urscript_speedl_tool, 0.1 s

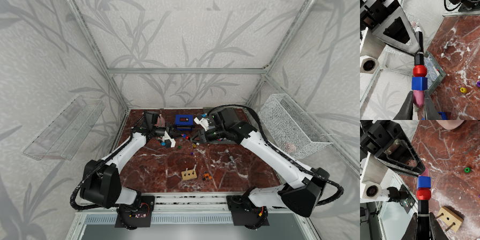R 64 529 300, -80 60 8, 56 69 45, 14. L 4 544 341, 98 22 -3, -21 87 -44, 13. Camera 798, -1 77 63, 100 1 0

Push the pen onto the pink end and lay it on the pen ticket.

speedl(in_tool([0.000, 0.000, 0.000, 0.00, 0.00, 0.00]), a=5) # right
rq_move(255) # right
speedl(in_tool([0.004, -0.003, -0.001, 0.00, 0.00, 0.00]), a=5) # left
rq_move(255) # left
